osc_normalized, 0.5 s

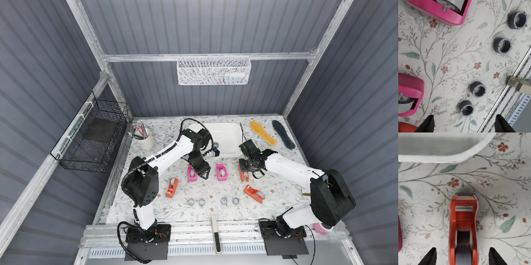R 289 -183 80, 35 1 -94, 3 -100 0, 50. L 228 51 141, -24 -25 -94, -83 -45 33, 59. Camera -121 66 886, 63 0 -77, -2 -100 -1

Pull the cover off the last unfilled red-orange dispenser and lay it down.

[0.004, 0.001, -0.165, -0.002, 0.005, -0.002, -0.04, 0.000, 0.000, 0.000, 0.000, 0.000, 0.000, -0.25]
